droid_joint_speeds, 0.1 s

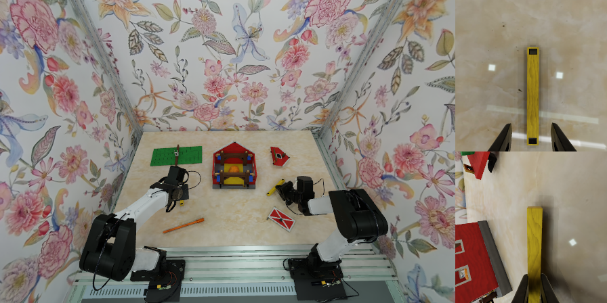R joints 4 95 24 30 -20 66, 351 -222 19, 69 39 -61, -46 -41 -79, 10. L joints -15 78 42 -27 -10 -19, 303 259 64, 47 6 -88, 12 -99 0, 35. Camera -130 47 872, 65 -2 -76, -1 -100 1

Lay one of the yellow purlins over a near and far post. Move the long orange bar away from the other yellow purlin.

[0.01, -0.01, -0.01, -0.01, 0.01, 0.01, 1.00, 0.00, 0.00, 0.00, 0.00, 0.00, 0.00, 0.61]
